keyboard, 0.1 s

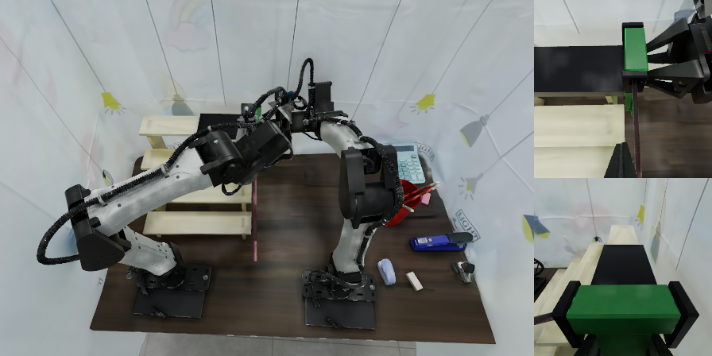R -23 615 540, -99 15 3, 2 -1 100, 34. L -46 577 431, 0 65 76, 100 3 -2, 0. Camera 855, 0 86 51, 100 0 0

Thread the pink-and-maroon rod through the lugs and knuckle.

R> x34 L> a2 f1 w1
